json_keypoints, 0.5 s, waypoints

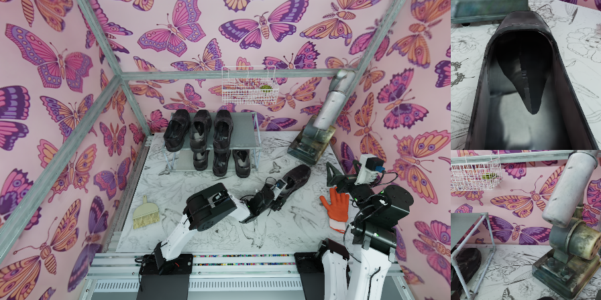R 233 -326 351, 99 10 -4, 10 -99 -4, 92. L 286 -188 54, 58 -73 -35, -78 -62 0, 69. Camera -127 65 868, 64 0 -77, -1 -100 -1
{"right": {"points": [113.7, -337.2, 355.3, 227.7, -269.7, 352.7, 238.4, -381.5, 348.8]}, "left": {"points": [216.4, -100.2, 95.5, 251.4, -216.0, 53.6, 321.2, -160.7, 53.8]}}

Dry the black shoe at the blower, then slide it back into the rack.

{"right": {"points": [113.8, -337.2, 355.2, 227.8, -269.7, 352.6, 238.6, -381.5, 348.5]}, "left": {"points": [218.2, -103.2, 150.6, 270.1, -205.2, 107.5, 307.3, -175.2, 107.7]}}
